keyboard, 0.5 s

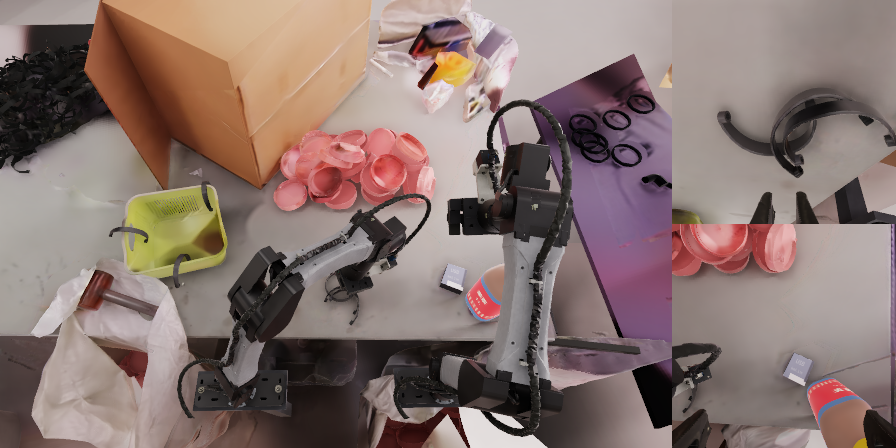R 252 655 374, -3 88 48, 100 1 4, 93. L -5 894 330, -26 96 -1, 34 8 -94, 15. Camera 974, -2 88 48, 100 2 0

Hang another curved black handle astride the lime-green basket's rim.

L> a13 f36 q2 j1 x1
